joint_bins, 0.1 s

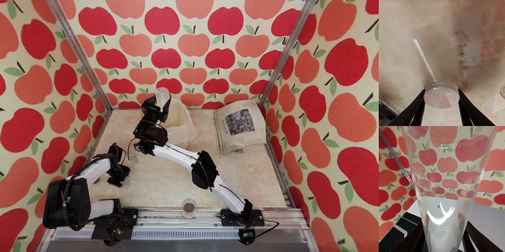R joints 63 139 136 78 78 117, 372 69 436, 90 -39 21, 36 92 18, 53. L joints 5 73 34 -50 0 -69, 173 316 14, 0 -1 -100, 95 -30 1, 55. Camera -146 -42 877, 64 0 -77, 1 -100 1

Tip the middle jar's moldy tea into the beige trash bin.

128 128 128 128 128 128 106 128 127 128 129 129 128 116
